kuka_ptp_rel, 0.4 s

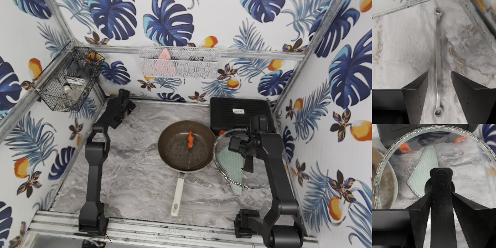R joints -3 71 70 -66 6 13, 271 -336 194, 38 -12 -92, -30 -95 0, 28. L joints -3 146 131 -51 -21 -58, 585 337 41, 39 34 -86, 82 -54 16, 37. Camera -121 -64 886, 61 1 -79, 1 -100 0

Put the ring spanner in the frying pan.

R: GRIP(0.0)
L: PTP_REL {A1 1.08, A2 3.89, A3 2.38, A4 2.15, A5 0.51, A6 0.31}
L: GRIP(0.0)
